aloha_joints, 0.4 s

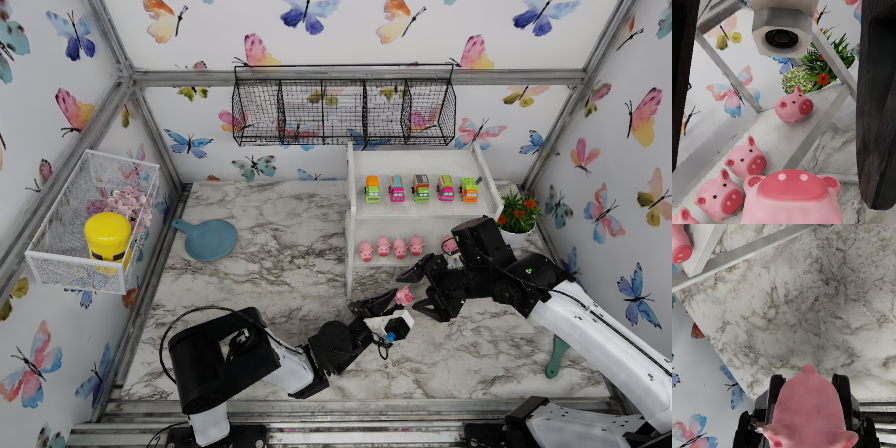R joints 32 68 64 -48 -23 80, 228 -86 227, 27 63 -73, -56 -52 -65, 61. L joints -65 101 29 76 -16 38, 235 -65 188, 67 -74 7, -56 -56 -61, 22. Camera -126 68 872, 63 -1 -77, -1 -100 1
[-1.132, 1.768, 0.509, 1.334, -0.278, 0.672, 0.25, 0.555, 1.193, 1.110, -0.836, -0.408, 1.395, 0.69]

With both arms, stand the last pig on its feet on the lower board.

[-1.132, 1.768, 0.509, 1.334, -0.278, 0.672, 0.19, 0.571, 1.209, 1.074, -0.798, -0.390, 1.410, 0.56]
